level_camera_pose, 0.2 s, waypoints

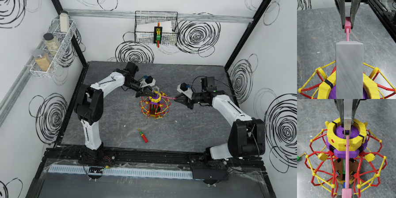R 164 731 481, -85 48 22, 24 0 97, 10. L 35 734 514, 88 43 -22, -24 -1 -97, 11. Camera 930, 1 84 55, 100 -1 0
R541683370415548522524500597010 L509683379588543478476499403011

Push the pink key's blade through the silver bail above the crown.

R540682371415548521524500597000 L509683379587543477475499403000
